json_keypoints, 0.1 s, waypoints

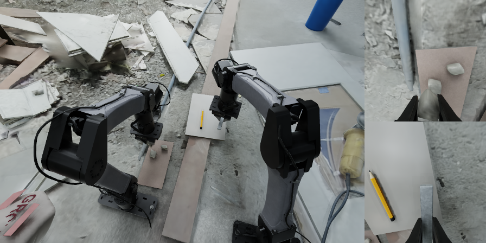R 366 -28 92, 13 1 -99, -11 -99 -2, 14. L 212 222 58, -2 1 -100, 3 -100 -1, 26. Camera -128 -5 709, 57 16 -80, 27 -96 -1
{"right": {"points": [350.1, -28.7, 211.2, 367.9, -10.9, 92.7, 364.0, -44.6, 91.9]}, "left": {"points": [213.8, 221.0, 177.7, 212.4, 198.6, 57.6, 211.1, 244.8, 57.9]}}

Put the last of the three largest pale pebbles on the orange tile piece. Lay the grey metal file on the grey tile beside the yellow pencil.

{"right": {"points": [375.3, 1.5, 200.9, 384.3, 11.7, 81.3, 385.6, -8.3, 81.4]}, "left": {"points": [173.3, 186.8, 177.9, 171.4, 174.3, 58.0, 170.7, 198.6, 57.9]}}
